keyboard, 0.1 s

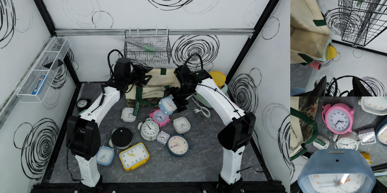R 131 663 493, -43 90 7, 47 29 -84, 90. L 29 552 622, 75 25 61, 8 -95 29, 45. Camera 886, 0 77 64, 100 0 0

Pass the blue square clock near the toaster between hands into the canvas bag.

R> x15 L> a4 r2 s19 i4 q2 j1 z19
